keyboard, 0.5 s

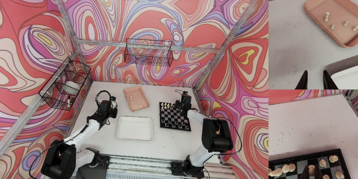R 415 782 530, 23 64 74, 96 0 -29, 10. L -133 748 440, 24 66 71, 95 0 -32, 22. Camera 882, 2 76 65, 100 -3 0

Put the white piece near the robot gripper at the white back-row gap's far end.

R> d6 f28 w7 x4
